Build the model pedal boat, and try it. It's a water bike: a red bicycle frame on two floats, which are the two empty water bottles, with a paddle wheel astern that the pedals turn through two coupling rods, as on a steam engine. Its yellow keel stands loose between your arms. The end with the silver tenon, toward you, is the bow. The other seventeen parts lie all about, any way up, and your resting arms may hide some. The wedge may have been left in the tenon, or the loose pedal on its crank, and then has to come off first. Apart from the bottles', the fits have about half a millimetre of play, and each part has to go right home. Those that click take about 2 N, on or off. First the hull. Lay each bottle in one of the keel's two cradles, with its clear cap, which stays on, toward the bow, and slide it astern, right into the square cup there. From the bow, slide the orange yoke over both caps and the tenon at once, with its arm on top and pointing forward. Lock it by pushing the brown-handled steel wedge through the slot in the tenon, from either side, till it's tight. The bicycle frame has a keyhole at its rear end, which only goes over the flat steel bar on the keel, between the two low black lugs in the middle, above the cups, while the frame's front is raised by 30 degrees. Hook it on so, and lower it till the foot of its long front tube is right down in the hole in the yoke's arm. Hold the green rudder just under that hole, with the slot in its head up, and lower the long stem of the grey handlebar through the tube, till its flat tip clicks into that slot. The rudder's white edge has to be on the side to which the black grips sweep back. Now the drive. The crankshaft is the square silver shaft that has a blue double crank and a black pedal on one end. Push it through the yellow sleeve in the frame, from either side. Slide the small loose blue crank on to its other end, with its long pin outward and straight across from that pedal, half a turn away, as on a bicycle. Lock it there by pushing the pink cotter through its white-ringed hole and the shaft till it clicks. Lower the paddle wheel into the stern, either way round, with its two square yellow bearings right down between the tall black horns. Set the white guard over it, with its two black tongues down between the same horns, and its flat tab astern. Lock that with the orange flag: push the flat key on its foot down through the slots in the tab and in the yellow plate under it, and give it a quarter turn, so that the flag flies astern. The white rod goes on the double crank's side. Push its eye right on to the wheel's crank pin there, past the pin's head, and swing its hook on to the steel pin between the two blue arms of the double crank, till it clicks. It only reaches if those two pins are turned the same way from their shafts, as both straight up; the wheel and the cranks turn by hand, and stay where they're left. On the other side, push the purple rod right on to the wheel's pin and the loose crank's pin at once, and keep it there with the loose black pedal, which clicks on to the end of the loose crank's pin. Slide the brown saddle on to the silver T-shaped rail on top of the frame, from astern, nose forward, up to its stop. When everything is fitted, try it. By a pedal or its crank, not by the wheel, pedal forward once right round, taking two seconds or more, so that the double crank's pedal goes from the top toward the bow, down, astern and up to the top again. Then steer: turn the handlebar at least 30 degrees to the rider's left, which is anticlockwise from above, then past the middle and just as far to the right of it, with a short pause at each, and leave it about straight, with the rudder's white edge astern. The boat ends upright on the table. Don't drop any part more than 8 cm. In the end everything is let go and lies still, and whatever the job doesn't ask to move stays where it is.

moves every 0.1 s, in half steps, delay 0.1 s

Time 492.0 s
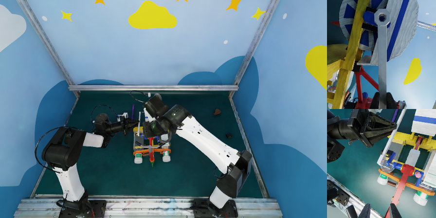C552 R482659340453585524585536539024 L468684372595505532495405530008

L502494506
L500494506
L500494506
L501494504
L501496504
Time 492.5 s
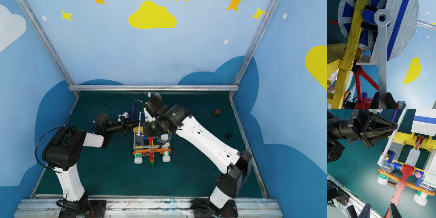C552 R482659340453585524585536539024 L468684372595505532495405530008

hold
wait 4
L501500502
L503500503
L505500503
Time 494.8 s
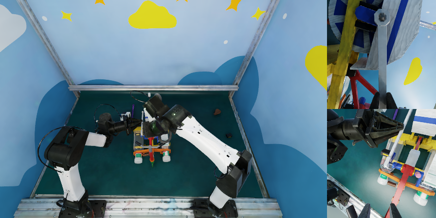C552 R482659340453585524585536539024 L472684373595505532495404529008

L506500500
hold
hold
hold
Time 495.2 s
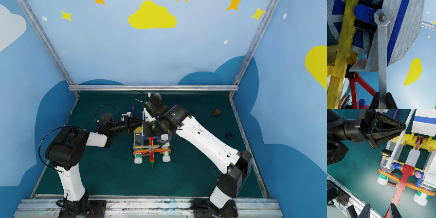C552 R482659340453585524585536539024 L473684373594505532495404529008

hold
L496502501504502501493
L494504500506502500493
L494504500506502500493
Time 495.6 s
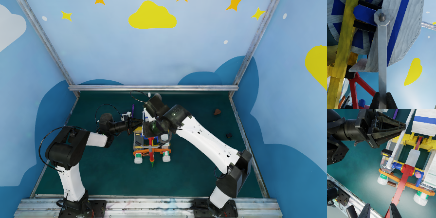C552 R482659340453585524585536539024 L473684373594504533495404528008

L494504500
L494502500
L496502499
L496502499
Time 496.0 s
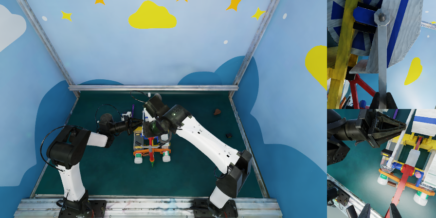C552 R482659340453585524585536539024 L473684373594504533494404527008

L495502497
L497502497
hold
hold
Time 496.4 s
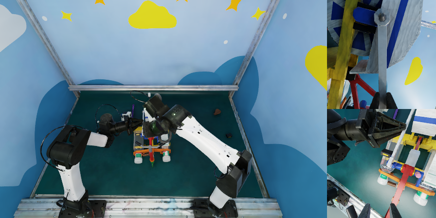C552 R482659340453585524585536539024 L473684373594504533495404526008

hold
hold
hold
hold
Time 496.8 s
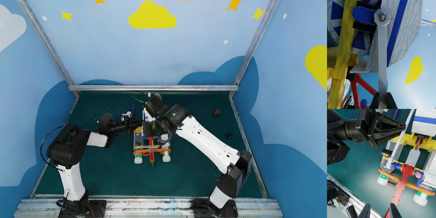C552 R482659340453585524585536539024 L473684373595504532495403526008

L500500500503500501493
L500500500506500500493
L500502500506500500493
L500502500508498499493
L499504498508498499493
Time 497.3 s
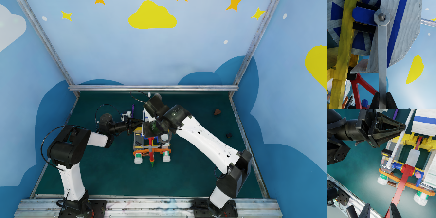C552 R482659340453585524585536539024 L473684373595503532495403524008

L499504498508498499493
L499504496506498500493
L499506496507498502493
L499506496
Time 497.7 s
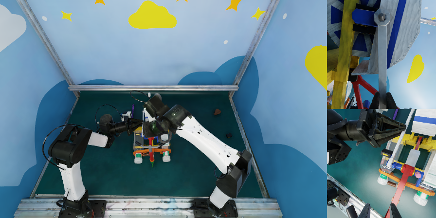C552 R482659340453585524585536539024 L473685373595502532495402522008

L499504496
L499504496
L497504499
L497502499
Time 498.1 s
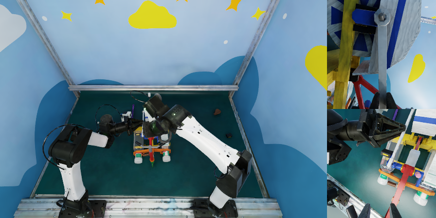C552 R482659340453585524585536539024 L473685373595503532496402520008

hold
hold
hold
hold
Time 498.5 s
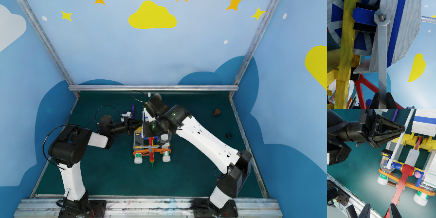C552 R482659340453585524585536539024 L473686372595502532496402519008

hold
L499500503502500499493
L500500500506500500493
L500502500508500499493
L502504499511500501493
L500504500511500501493
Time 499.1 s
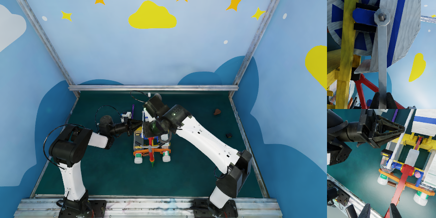C552 R482659340453585524585536539024 L473686372595502532496402517008

L500504500511500501493
L500506500511500501493
L500508500511500501493
L502510499509500501493
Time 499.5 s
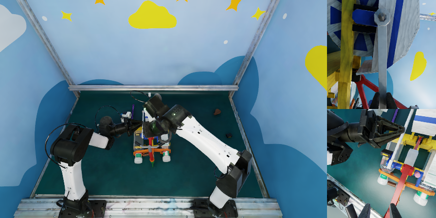C552 R482659340453585524585536539024 L473687372595500532496401514008

L502508499509500501493
L502508499
L502508499
L502508499
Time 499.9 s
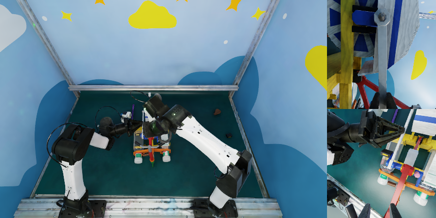C552 R482659340453585524585536539024 L473687372595499532496401511008

L502510499
L502510499
L502510499
L502508499
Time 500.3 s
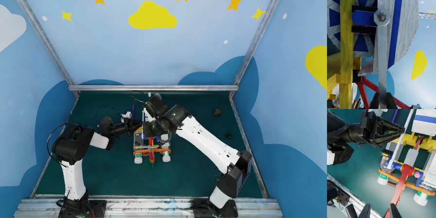C552 R482659340453585524585536539024 L473687372595499532495401511008

L502508499
L502508499
L502510499
L502508499
L502508499
L502508499
L499506503501500502493
L496504508498502501493
L495504512
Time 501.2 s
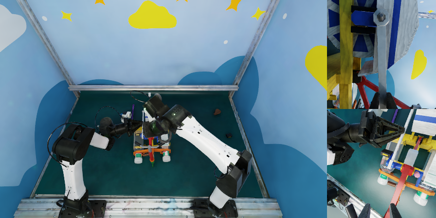C552 R482659340453585524585536539024 L473687372595499532495401510008

L495504516500500500493
L496504514
L497504509
L496504508
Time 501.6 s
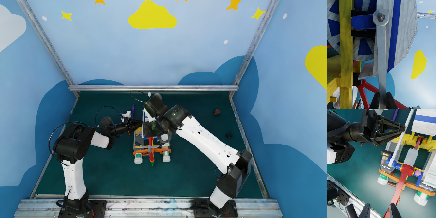C552 R482659340453585524585536539024 L473687374595498532495401509008

L496504508
L496504508
L496504506
L496502506
L496504506
L496504506
L497502505
L497502503
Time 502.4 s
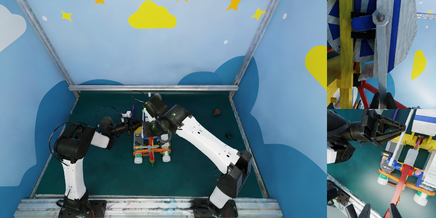C552 R482659340453585524585536539024 L473687374595498532495401509009

L497502503
L497502503
hold
hold
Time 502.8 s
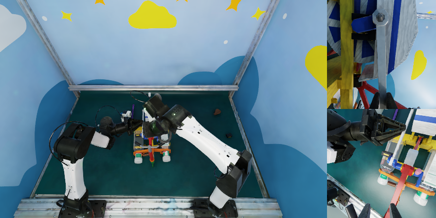C552 R482659340453585524585536539024 L472687374595498532495401509009

hold
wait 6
L501500497
L502498499
L502498499500500500517
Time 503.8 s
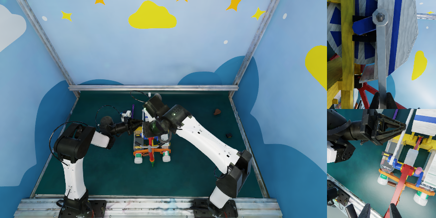C552 R482659340453585524585536539024 L472687375595498532495400509009

L502498499500500500517
L497494497501500497514
L491484497
L483482493
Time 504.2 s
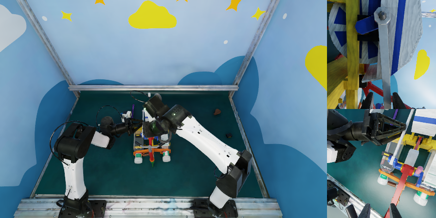C552 R482659340453585524585536539024 L472689374595500531498400508024

L477480493500500494500
L469480489498502494500
L466480486498502494500
L450484483494500496500
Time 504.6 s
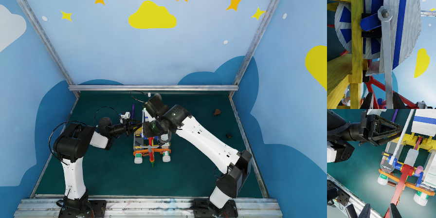C552 R482659340453585524585536539024 L469690373595500531498400508025

L439480482495498497500
L435484508494490500500
L442484534495482504500
L466486564495478510500
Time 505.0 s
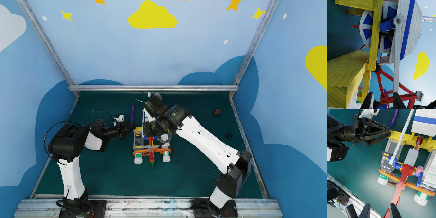C552 R482659340453585524585536539024 L460694372594504533499401514025

L485486585494476515500
L495478594499474515500
L497478600498470520500
L503484600493470525500
